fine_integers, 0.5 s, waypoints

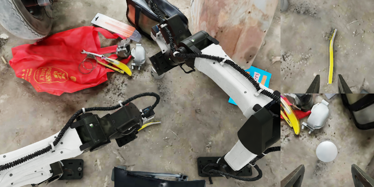R 371 -83 133, 29 17 -94, 52 -86 1, 80. L 141 33 107, 20 -42 -89, -90 -44 0, 30. Camera 32 38 834, 29 -5 -96, -2 -100 4
37100,-8306,13315,-29022,-8119,-5099,7994,14056,3310,10737,23981,-14986,5844,2978

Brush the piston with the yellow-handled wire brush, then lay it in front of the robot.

36674,-9455,13573,-29594,-8109,-5006,8020,14099,3259,10858,24061,-14922,5929,2988
